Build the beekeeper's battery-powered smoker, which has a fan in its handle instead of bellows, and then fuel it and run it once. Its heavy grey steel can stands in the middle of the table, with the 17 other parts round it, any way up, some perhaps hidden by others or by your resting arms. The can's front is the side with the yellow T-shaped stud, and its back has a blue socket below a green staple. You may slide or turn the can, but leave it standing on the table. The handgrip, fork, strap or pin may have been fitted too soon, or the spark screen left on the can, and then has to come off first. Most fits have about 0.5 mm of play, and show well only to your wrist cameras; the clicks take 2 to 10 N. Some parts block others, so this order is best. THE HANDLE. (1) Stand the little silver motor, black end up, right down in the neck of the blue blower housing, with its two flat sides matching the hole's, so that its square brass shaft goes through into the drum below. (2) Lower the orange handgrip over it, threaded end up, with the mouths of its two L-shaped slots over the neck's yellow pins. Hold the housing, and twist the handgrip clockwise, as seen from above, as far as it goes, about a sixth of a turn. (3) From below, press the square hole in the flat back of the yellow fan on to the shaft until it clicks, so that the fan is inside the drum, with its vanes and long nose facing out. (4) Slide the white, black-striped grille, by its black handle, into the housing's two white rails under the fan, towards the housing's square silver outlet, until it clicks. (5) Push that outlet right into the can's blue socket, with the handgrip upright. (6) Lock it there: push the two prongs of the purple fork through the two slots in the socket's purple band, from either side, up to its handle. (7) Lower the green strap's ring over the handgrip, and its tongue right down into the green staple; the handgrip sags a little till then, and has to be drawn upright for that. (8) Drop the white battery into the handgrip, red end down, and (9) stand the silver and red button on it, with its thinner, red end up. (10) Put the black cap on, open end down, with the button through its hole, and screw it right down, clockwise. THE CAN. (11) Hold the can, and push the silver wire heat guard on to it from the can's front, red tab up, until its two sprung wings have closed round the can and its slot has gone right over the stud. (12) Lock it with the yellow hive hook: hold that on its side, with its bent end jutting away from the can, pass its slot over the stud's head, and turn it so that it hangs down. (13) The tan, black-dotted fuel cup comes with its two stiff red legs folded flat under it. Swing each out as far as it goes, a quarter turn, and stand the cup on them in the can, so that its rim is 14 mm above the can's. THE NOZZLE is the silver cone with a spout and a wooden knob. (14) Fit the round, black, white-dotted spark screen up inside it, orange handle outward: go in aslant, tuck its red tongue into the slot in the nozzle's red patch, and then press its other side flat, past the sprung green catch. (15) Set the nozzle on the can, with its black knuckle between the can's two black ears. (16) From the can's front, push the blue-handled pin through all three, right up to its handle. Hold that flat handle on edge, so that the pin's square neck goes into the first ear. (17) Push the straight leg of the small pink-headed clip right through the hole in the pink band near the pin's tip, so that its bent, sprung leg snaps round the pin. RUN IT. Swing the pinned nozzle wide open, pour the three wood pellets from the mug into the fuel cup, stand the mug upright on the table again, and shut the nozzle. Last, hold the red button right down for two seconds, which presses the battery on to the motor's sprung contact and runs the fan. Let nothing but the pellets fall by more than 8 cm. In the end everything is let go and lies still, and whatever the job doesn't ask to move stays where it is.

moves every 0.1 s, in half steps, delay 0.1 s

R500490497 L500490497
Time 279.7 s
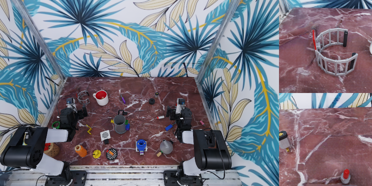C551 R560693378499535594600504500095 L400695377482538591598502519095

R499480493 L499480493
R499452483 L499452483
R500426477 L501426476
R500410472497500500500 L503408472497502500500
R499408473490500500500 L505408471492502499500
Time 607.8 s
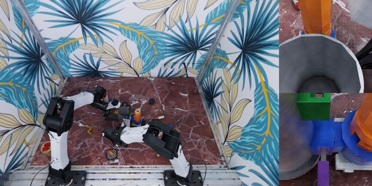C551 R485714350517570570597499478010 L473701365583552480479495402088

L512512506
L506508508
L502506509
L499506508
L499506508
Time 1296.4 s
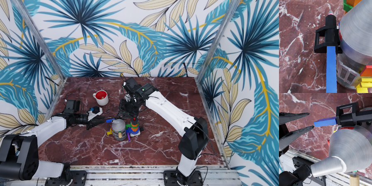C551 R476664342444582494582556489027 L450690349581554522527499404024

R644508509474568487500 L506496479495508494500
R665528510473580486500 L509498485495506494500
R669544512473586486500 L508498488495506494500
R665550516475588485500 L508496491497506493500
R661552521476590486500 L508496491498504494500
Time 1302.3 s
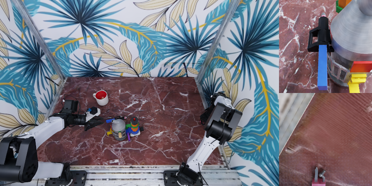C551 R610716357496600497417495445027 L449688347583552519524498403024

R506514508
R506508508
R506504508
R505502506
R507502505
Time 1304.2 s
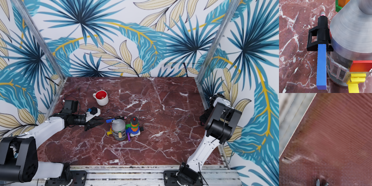C551 R610719357497600497416496445027 L449688346583552519524497403024

R503500503
hold
R501500502501498502473
R501500502501500502473
R501500502500498500488
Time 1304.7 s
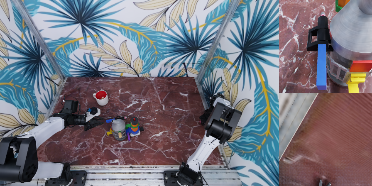C551 R611719357497600498416496445013 L449688346583552519524497403024

R500500503500498500488
R500500503501498502488
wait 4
R497492503 L501486502500500500493
R494484502 L504472502500500500493
R486462501 L515444503497494497500
R476442502503496500490 L526416507496490495500
R454410504511490504490 L548390512492482491500
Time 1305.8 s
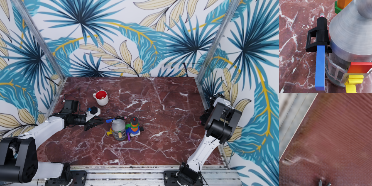C551 R611719357497600497416496446013 L450688346583552518524495403018

R436382510523482502490 L561382515487472487500
R407362516535470505490 L575384519480462485500
R384364512539460510490 L581378527478454482500
R367376507541452516490 L589366536476448480500
R364382507542450517490 L589356544477442478500
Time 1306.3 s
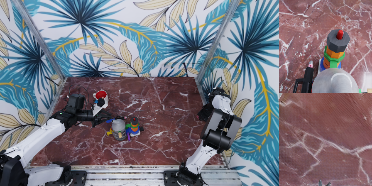C551 R598700358495599511425503434013 L466668344585548521533482407018

R361384507544448519490 L591350545477438475500
R363380508545446518490 L588352545476434473500
R360378508548446518490 L582366547474436475500
R360380505548446518490 L575378548474436475500
R360378505548446518490 L558394546475440479500
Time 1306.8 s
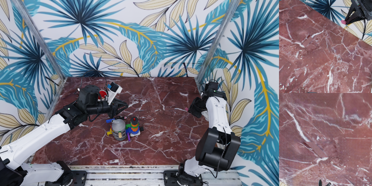C551 R574679360480592533448518417013 L489642346584541535551463422018

R363376505548446518490 L547406539478446482500
R363368508551446518490 L533420535483452485500
R365358511555446517490 L527430530486458486500
R365354509558448517490 L519444526488464489500
R368354509558448517490 L516450523492468491500
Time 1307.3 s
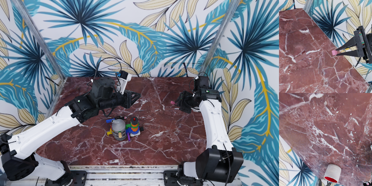C551 R549660361459581543474534410013 L502628350578540548562449441018

R378358509555452517490 L510460522497474493500
R387362509555454517490 L510466522498478494500
R403376507549460517490 L506474523501484494500
R411388505545464515490 L506476523503486495500
R428404504538470513490 L502478519505488496500
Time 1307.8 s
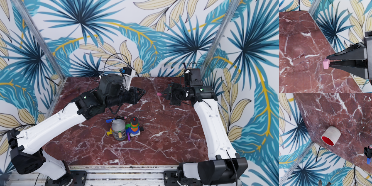C551 R528642362441566547493554416013 L507626352575541552566445449018

R437416505536474512490 L501472517506490495500
R454430504529480510490 L499468514508490494500
R463438502526484510490 L496468511508492494500
R473444501525486508490 L496466511508492494500
R477448500522488508490 L496466511508492494500
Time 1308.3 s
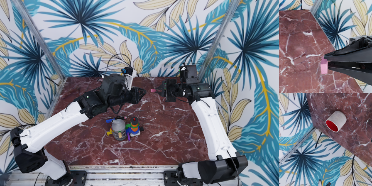C551 R521636363435560547499561421013 L507627353574542553567445450018

R480450498521490506490 L496466511508492494500
R480452498521490506490 L496466511508492494500
R480452498521490506490 L496466511508492494500
R480452498521490506490 L496470508506492495500
R480452498521490506490 L499482506505494496500
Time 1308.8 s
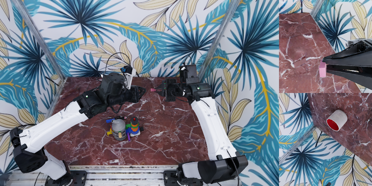C551 R521635363435560547500561421013 L507625354573541554567445450018

R483452498521490506490 L500490503
R483452498521490506490 L501496502
R486458499518492506490 L501496502
R487464497515494506490 L501496502
R488466494514494504490 L503496500
